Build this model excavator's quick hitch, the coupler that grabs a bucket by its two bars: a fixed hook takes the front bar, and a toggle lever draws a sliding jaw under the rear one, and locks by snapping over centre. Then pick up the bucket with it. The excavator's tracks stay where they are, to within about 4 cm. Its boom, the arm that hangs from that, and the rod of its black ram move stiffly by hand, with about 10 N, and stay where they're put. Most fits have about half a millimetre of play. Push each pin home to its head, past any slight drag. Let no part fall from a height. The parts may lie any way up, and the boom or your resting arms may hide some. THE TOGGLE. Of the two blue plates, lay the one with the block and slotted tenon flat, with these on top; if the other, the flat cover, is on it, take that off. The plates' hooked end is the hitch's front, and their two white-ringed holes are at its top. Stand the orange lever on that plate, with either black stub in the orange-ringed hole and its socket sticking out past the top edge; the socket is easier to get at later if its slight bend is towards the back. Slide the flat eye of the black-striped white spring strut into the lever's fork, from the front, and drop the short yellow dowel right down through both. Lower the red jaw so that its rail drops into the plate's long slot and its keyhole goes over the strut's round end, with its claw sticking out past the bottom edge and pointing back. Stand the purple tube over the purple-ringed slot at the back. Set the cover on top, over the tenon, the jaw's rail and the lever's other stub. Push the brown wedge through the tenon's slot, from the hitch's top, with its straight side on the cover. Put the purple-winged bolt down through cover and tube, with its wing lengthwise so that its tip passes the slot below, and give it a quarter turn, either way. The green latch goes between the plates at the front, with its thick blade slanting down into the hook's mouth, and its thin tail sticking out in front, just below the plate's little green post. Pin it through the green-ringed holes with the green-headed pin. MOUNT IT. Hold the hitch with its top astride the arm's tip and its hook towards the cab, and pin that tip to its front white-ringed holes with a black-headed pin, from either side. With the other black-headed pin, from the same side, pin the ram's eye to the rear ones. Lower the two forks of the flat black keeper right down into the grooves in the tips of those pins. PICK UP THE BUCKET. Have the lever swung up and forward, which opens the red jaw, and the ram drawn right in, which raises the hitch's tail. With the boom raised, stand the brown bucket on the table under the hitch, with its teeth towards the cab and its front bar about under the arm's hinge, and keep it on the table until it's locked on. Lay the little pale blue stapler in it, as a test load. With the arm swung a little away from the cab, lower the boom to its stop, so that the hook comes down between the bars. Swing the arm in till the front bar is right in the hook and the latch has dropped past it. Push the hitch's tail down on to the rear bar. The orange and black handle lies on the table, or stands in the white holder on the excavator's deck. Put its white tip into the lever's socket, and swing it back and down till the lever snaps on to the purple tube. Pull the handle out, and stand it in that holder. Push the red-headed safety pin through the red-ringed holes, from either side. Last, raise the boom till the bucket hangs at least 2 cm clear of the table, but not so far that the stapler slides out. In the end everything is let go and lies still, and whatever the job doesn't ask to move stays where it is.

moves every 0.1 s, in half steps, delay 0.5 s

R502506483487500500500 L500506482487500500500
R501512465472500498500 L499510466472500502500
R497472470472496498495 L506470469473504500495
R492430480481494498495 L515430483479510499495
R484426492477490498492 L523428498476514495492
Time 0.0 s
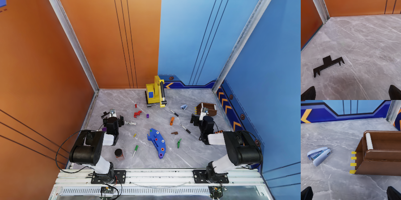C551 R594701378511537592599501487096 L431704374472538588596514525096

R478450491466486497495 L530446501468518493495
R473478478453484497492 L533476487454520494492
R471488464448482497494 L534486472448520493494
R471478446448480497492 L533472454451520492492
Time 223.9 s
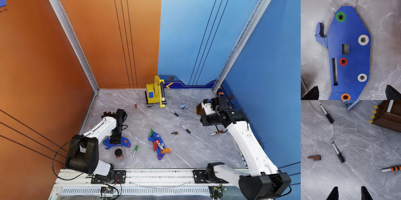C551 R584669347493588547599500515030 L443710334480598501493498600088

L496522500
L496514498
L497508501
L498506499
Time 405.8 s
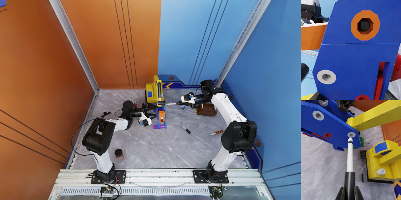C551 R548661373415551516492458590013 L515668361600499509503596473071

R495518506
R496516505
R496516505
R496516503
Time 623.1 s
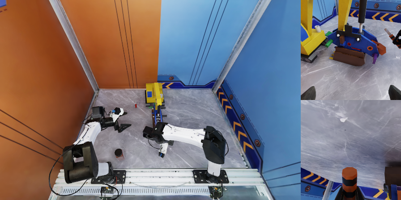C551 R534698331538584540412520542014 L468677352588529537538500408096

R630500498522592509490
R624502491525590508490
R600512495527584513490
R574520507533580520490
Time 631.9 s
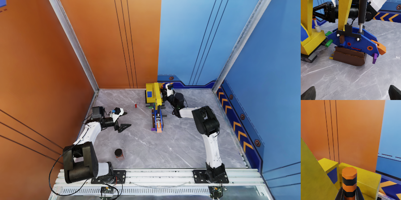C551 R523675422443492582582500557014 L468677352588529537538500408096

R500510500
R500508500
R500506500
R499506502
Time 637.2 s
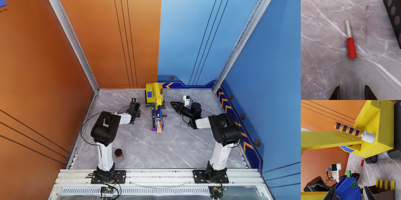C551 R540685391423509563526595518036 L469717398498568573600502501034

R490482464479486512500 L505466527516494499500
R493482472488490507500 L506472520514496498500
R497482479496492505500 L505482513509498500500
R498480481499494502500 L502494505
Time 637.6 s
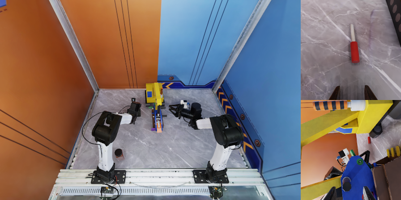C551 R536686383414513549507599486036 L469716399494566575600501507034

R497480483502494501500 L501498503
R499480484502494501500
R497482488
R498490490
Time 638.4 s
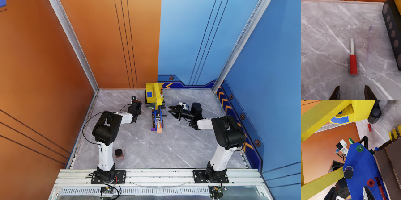C551 R535684379410513542502596473036 L470712402492560579600500509034

hold
hold
L499510506498498499500
L499516515498494499500
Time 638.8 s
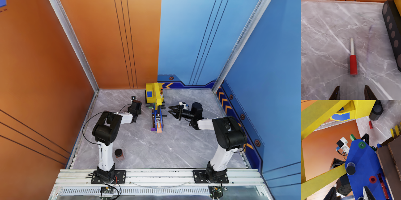C551 R535684378410513541502596473036 L470712402492560579600500509034

L500528527498494499500
L500536531498494499500
L497534530
L493526528
L491514524
L491506522
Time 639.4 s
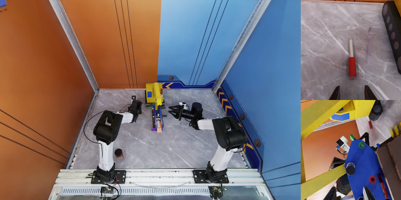C551 R535684378410513541502596473036 L470713404492560579600500510034

L491502518
L489498513
L489498508
L490496506
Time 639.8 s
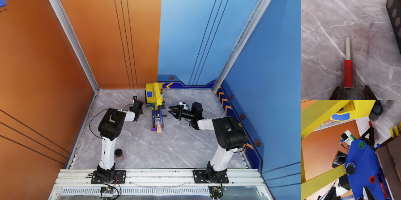C551 R535684378410513541502596473036 L471719408491562578599501510034

L490496506
L491496505
L493498505
L496500503
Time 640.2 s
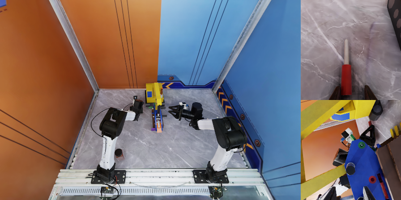C551 R535684378410513541502596473036 L471721410491562578599501511034

hold
hold
hold
hold
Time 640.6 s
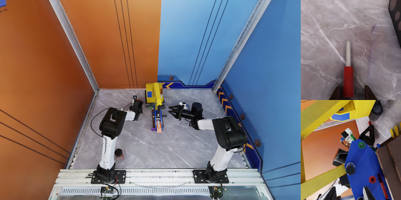C551 R535684378410513541502596473036 L471720411491561579599500511034

hold
hold
hold
L501502498497498501467
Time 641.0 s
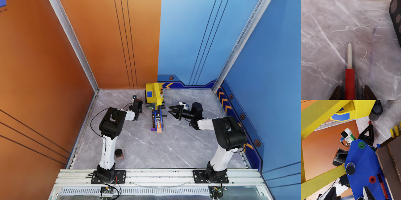C551 R535684378410513541502596473036 L470720411491561579599500512034

L501502498497498501467
L501500498499498502488
L499502497499498502488
L499502497499500502488
L501492494494504504490
L503482488490508506490
L516462481490534515490
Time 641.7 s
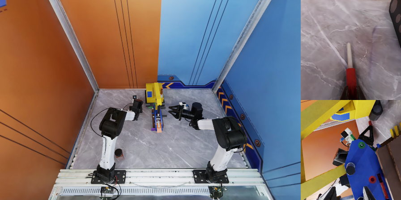C551 R535684378410513541502596473036 L470720411491561579599499512013

L527444475490560522490
L532432460493584528490
L528426451500596531490
L528430438509602533490
L532434433513606533490
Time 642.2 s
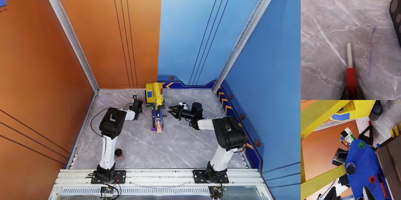C551 R535684378410513541502596473036 L470720411491562578599501511013

L538436425523608531490
L540434422531610528490
L541438415541608526490
L540442413549606523490
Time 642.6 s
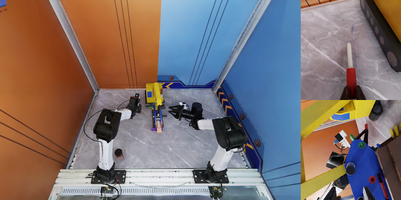C551 R535684378410513541502596473036 L473712407510565575597511477013

L541450406557604521490
L539450405563602517490
L535446404572596512490
L531442404575592510490
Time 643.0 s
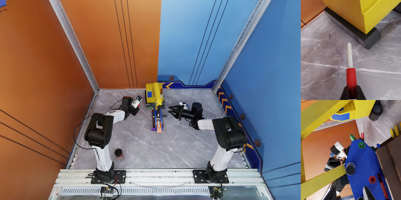C551 R535684378410513541502596473036 L475705398536563569573526437013

L532444415569574504490
L531448431559560502490
L544458450543540498490
L552468465529528496490
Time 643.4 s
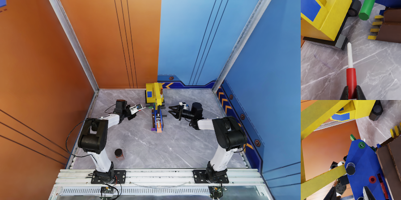C551 R535684378410513541502596473036 L477702385559556558537545419013

L554474471518520495490
L556478471513518495490
L536484475509514495490
L518488482506508496490
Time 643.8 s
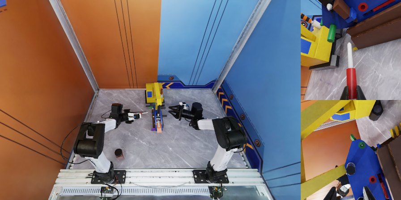C551 R535684378410513541502596473036 L480698375574545550510566426013

L507490486504506495490
L505492485504504497490
L505492485504504497490
L505492485504504497490
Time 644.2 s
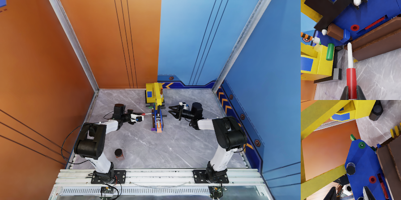C551 R535684378410513541502596473036 L487696373578541547504572430013

L507490486504504497490
L507486490504504497490
L505488494504504497490
L504494495
L503500495
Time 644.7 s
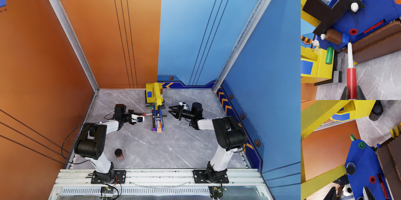C551 R535684378410513541502596473036 L487696373579541547504572431013

L502502496
hold
hold
hold
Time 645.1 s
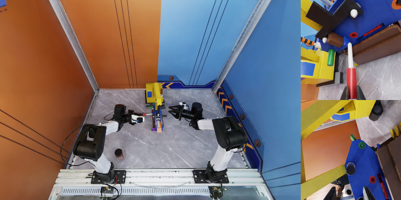C551 R535684378410513541502596473036 L488695372579539547503574433013

hold
L504502497
L504502495
L508502493499502502490
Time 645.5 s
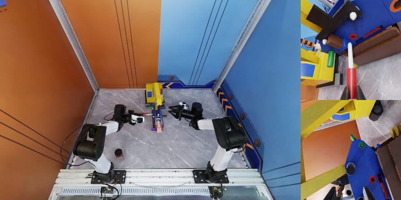C551 R535684378410513541502596473036 L488695371580539546503574432013

L509500491
L505498494
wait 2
L495502502
L496502503
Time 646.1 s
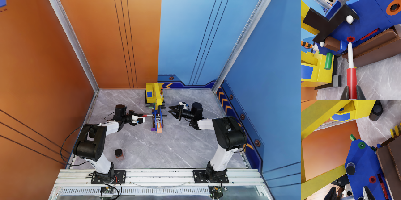C551 R535684378410513541502596473036 L489695370580539545503573432012

L496502503
L496504503
L496504503
L496502503
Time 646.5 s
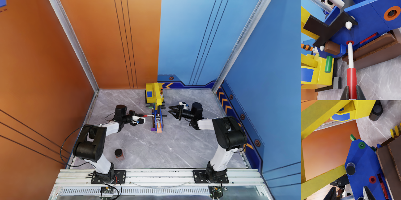C551 R535684378410513541502596473036 L490694369581539544502574432012

hold
hold
hold
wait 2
L503498504
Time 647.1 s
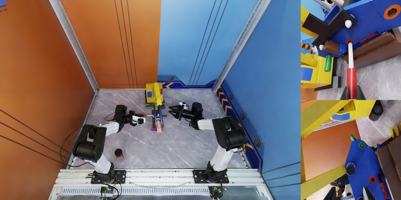C551 R535684378410513541502596473036 L490695369580539545502573432012

L505498504
L505500507
L507500508
L510500507
L514500509
L514500509
L513500511
L513498511
L514498511
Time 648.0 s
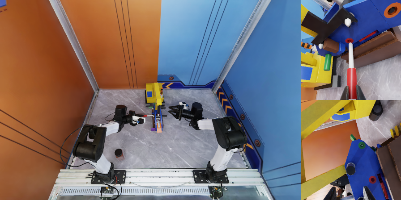C551 R535684378410513541502596473036 L490695370580540545502573432012

L512498512
L513498511
L513498511
L513496511
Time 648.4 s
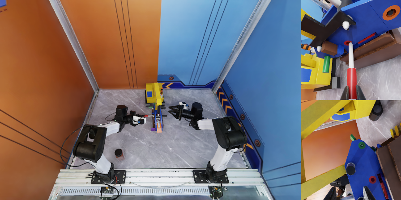C551 R535684378410513541502596473036 L491695369580540545501573432012

L513496511
L511496510
L512496508
L511494505
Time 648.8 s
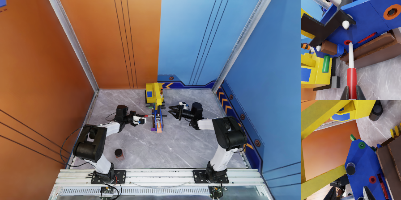C551 R535684378410513541502596473036 L491696369579541545501573432012

L510492503504504497490
L511490501504504497490
L509490500504504497490
L509490500504504497490
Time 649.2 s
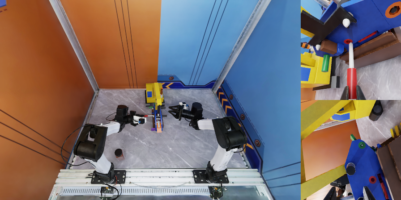C551 R535684378410513541502596473036 L491696370579541546502573431012

L509490500505504498490
L509490500505504498490
L510490498504504497490
L510490498504504497490
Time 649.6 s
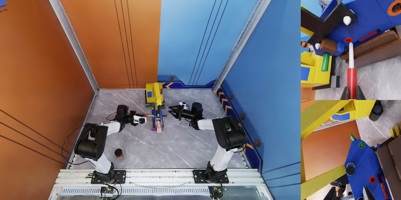C551 R535684378410513541502596473036 L491697371579541546503572431012

L510490498504504497490
L505494498
L501496498501502498490
L498488499504502495490
L496482500507502490490
L494486495505502489490
L494492490504504491490
L494498486502504492490
L495502482499504493490
L493504481498504495490
L493506481497506496490
L493506481497506496490
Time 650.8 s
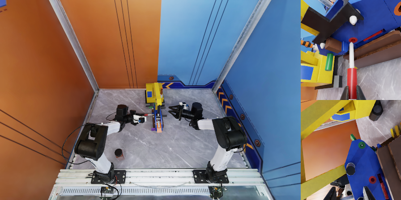C551 R535684378410513541502596473036 L491695372579539548505574433012

L495506482497506496490
L495508482497504496490
L495508487
L495506493
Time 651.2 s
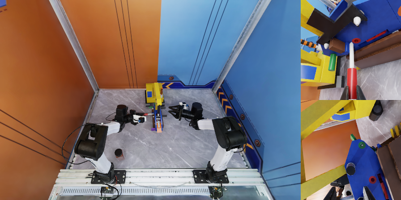C551 R535684378410513541502596473036 L491695372579537549506575434012

L494502499
L496502500
hold
L496502500
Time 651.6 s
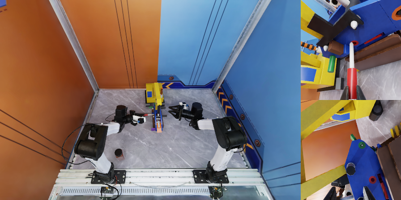C551 R535684378410513541502596473036 L491694371581535547506575434012

L490504502
L492504503
L493504501
L494504504
L494504504
L494504504
L494504504
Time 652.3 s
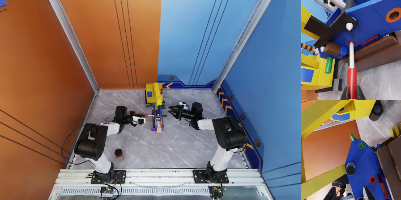C551 R535684378410513541502596473036 L491695370582535545505574433012

L494504504
L494502504
L496502503
hold
hold
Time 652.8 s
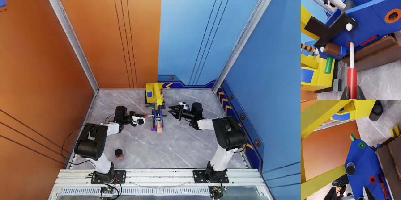C551 R535684378410513541502596473036 L491695369582535545505574433012

hold
hold
L498500504
L499502506
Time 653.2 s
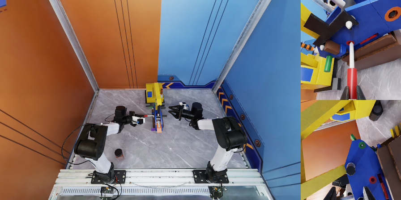C551 R535684378410513541502596473036 L490695370582535545505573432012

L499502506
L500500504
L500500504
L500500504
L500500504
L500500504
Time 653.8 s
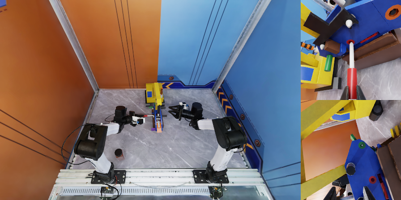C551 R535684378410513541502596473036 L490695370582535545505574433012

L500500504
L500500504
L500500504
L500500504
L500500504
L500500504
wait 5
L502500501
L504502502
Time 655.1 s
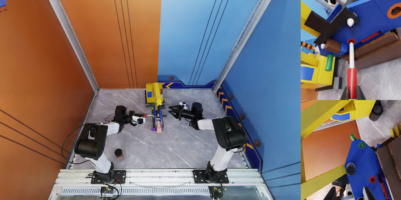C551 R535684378410513541502596473036 L490695370582535546505574433012

L505502503
L508502502
L510500503
L510498503
L510496503
L513496502
L515494501
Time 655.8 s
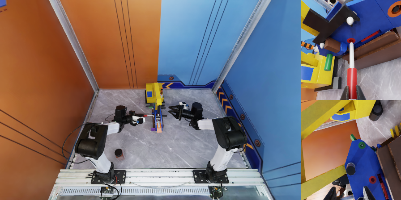C551 R535684378410513541502596473036 L490696371582536546505574433012

L515494501
L513492502
L510492503
L508492502
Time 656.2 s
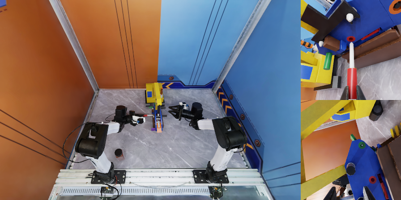C551 R535684378410513541502596473036 L490697371581536546505573432012

L509492500
L509492500
L507494499
L508494497
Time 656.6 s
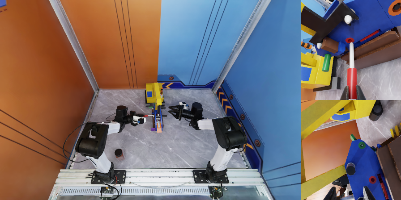C551 R535684378410513541502596473036 L491697371581537546505573432012

L508494497
L508494497
L508494497
L506494496
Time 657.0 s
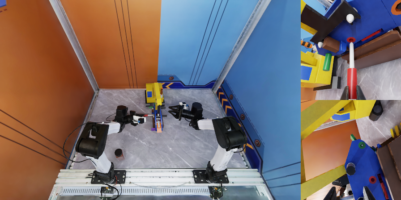C551 R535684378410513541502596473036 L491697372580537547506573432012

L506496496
L506496496
L506496496
L506496496
L506496496
L506496496
L508494497
L508494497500500500490
L511494496
L512492497
L513490495
L517490493
L515488492
L515488492
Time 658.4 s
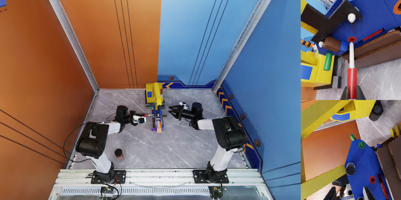C551 R535684378410513541502596473036 L491697372580537547507573432012

L515488492
L516488490
L516488490503506499490
L516488490503506499490
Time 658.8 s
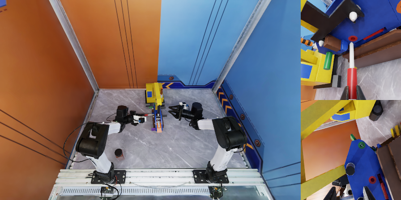C551 R535684378410513541502596473036 L491697372579537548508573432012

L516488490503506499490
L516488490503506499490
L516488490503506499490
L516488490503506499490
L516488490503506499490
L516488490503506499490
L516488490503506499490
L516488490503506499490
L516488490503506499490
L509490491
L503494495502504501490
L497494492
L494494488
L493490483
L493486479503506499490
L493486479503506499490
L493488479503506499490
L493494481
L493496481
L493496481
L493496481
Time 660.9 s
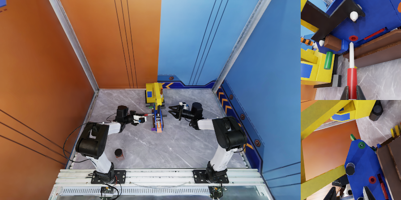C551 R535684378410513541502596473036 L491697372579537549508573432012

L494496484
L494502488
L494508495
L495512497
